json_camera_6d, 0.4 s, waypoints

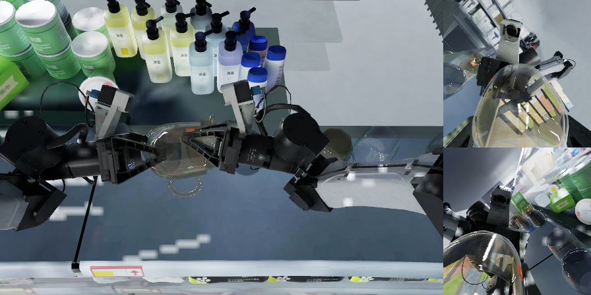R -57 -18 585, -98 -19 -1, 6 -34 94, 11. L -95 7 551, 100 -10 2, 2 10 -99, 91. Camera 709, 2 -49 -87
{"right": {"position": [-0.057, -0.018, 0.585], "rotation": [0.186, -0.918, -0.349, 0.055, -0.345, 0.937], "gripper": 0.011}, "left": {"position": [-0.095, 0.007, 0.551], "rotation": [-0.094, -0.991, -0.100, 0.024, 0.098, -0.995], "gripper": 0.091}}

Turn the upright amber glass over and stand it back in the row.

{"right": {"position": [-0.057, -0.016, 0.586], "rotation": [0.173, -0.899, -0.403, 0.060, -0.399, 0.915], "gripper": 0.000}, "left": {"position": [-0.095, 0.008, 0.549], "rotation": [-0.087, -0.994, -0.072, 0.019, 0.070, -0.997], "gripper": 0.092}}
